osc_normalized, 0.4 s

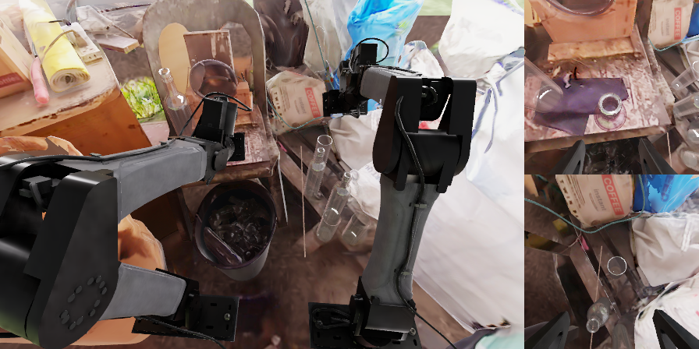R 575 -181 89, 62 6 -78, 9 -100 0, 79. L 386 135 115, 75 7 -65, 8 -100 -1, 52. Camera -51 -1 576, 59 7 -80, 7 -100 -3

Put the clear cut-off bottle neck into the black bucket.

[-0.001, -0.002, 0.004, 0.000, 0.000, 0.000, -0.75, 0.190, 0.030, -0.201, -0.001, 0.002, 0.004, -0.10]
